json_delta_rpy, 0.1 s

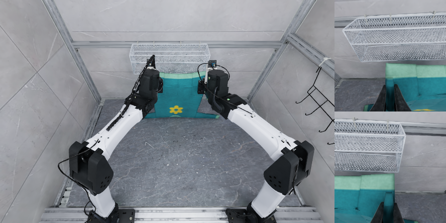R 526 -128 356, 96 -3 -26, -2 -100 5, 11. L 529 133 361, 97 4 -24, 3 -100 -4, 12. Camera -47 64 799, 64 0 -77, 0 -100 0

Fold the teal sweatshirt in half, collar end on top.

{"right": {"position": {"x": -11.5, "y": -0.3, "z": -3.4}, "rotation": {"roll": 0.1, "pitch": 2.1, "yaw": -0.2}, "grip": 0.00}, "left": {"position": {"x": -11.7, "y": 0.3, "z": -2.9}, "rotation": {"roll": 0.0, "pitch": 2.0, "yaw": 0.2}, "grip": 0.00}}
